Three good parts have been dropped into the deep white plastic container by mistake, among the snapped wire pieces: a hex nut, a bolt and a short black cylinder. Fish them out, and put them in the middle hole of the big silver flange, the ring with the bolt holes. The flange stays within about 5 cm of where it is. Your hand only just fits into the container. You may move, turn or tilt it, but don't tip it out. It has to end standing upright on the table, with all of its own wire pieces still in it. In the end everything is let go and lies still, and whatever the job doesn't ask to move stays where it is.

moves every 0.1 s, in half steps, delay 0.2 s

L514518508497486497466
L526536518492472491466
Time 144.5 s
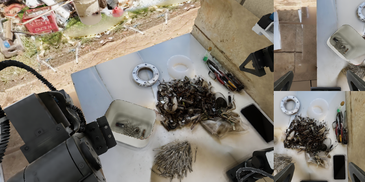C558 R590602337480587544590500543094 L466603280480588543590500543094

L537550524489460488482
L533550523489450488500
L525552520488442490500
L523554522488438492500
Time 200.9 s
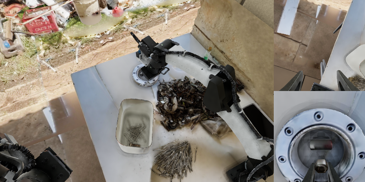C558 R514675375484596521577499563022 L447603261465588533568500573060

R491494503
R491494503
R491494503501500504514
R491494503501500504508
R493494504501500504506
R493494504
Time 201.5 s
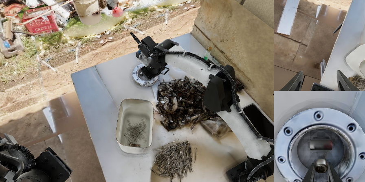C558 R514675375484596521577499564031 L447603261465588533568500573060

R493494504
R493494504
R493494504
R499456498505500506500
R503420490505502510500
R504382472504508516500
R501342456502514521500
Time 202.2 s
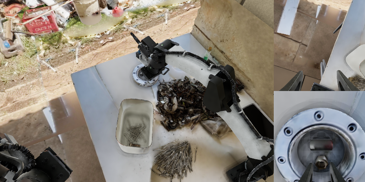C558 R514676375483596522577499564029 L447603261465588533568500573060

R496354463502514521500
R481360438497518522500
R475382409488520519500
R471390381478524516500
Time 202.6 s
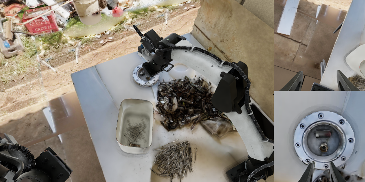C558 R514662372479595524580503560029 L447603261465588533568500573060

R468380371476526518500
R472372370475530520500
R489388411484526518500
R493380414486528519500
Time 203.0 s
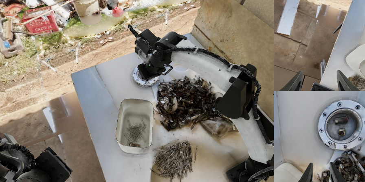C558 R507651354475596516585513551029 L447603261465588533568500573060

R492390416487526517500
R491400407485528516500
R487404400483524516500
R488414396479526513500
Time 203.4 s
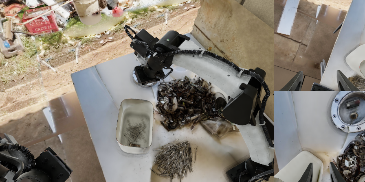C558 R504644344473595513589519541029 L447603261465588533568500573060

R494428396477530508500
R497436405476530503500
R499442406477532501500
R497448405477532501500
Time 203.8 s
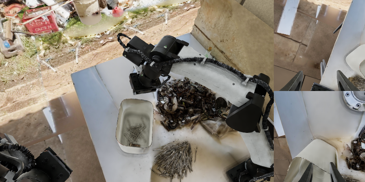C558 R499639327473596506593524529029 L447603261465588533568500573060

R502466403474532496500
R502472398472532496500
R502474403472532496500
R504474411474530496500
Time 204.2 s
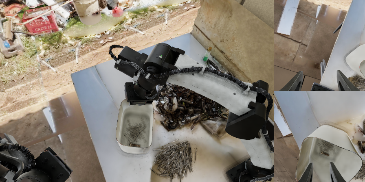C558 R496637316475597500595525517029 L447603261465588533568500573060

R508476431478524496500
R513482443482520497500
R515486452485518495500
R515486457489516497500
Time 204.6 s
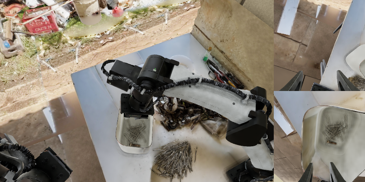C558 R493637304476597493597524504029 L447603261465588533568500573060

R506472460493512504500
R506468466494510506500
R504460472495510509500
R501454477497508511500
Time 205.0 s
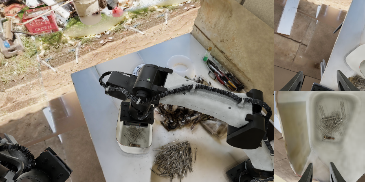C558 R495643297483598489599517497029 L447603261465588533568500573060

R501452477497508511500
R501456475497508510500
R503456478497506510500
R505454483497504510500
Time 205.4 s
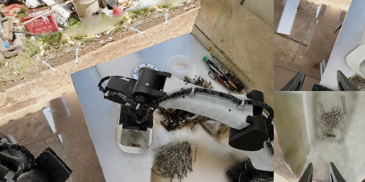C558 R494643295482598488598517494029 L447603261465588533568500573060

R505452489499504510500
R507452492499504510500
R509452492499504510500
R509452492499502510500
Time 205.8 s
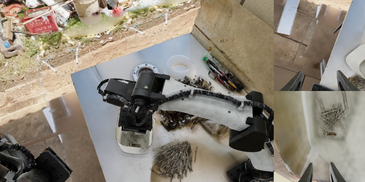C558 R493644294482598487598517493029 L447603261465588533568500573060

R509450492499502510500
R507450492499502510500
R507450492499502510500
R509450492499502510500
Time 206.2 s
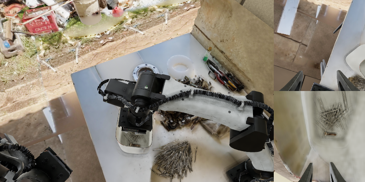C558 R494644294482598487598517493029 L447603261465588533568500573060

R509450492499502510500
R509450492500502508500
R509450492500502508500
R506450494499502510500
R504450495501502511500
R500500500500500500500
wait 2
R502498499
R505498497
R505498497
R507520492498498493527
R510542486499496489527
R512562487498494485515
R511574491497494482500
R507574496496494484500
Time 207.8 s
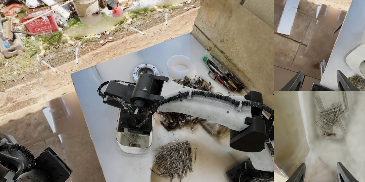C558 R494647293484598486599515493055 L447603261465588533568500573060

R506574500497496482500
R509568498496498486500
R507562496497502489500
R508554494496504493500
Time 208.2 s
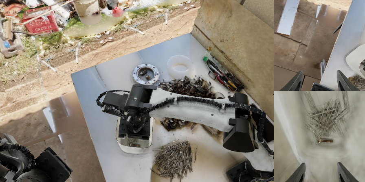C558 R495659292493598484600507494055 L447603261465588533568500573060

R506552494496506493500
R504538495497506495500
R504534493497506495500
R504530493495506494500
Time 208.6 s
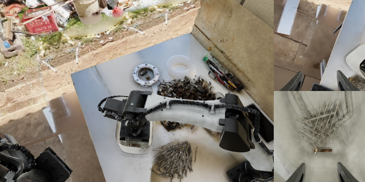C558 R496668292496598483600503494055 L447603261465588533568500573060

R507530492495506494500
R509532492496506493500
R509528490496506493500
R507524490496506493500
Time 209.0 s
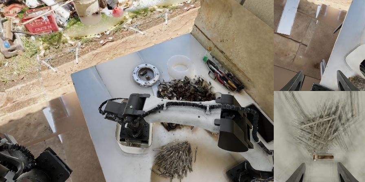C558 R496671292496598483600502492055 L447603261465588533568500573060

R509522490494506492500
R510524488494506492500
R512522489494504492500
R511516491495504494500
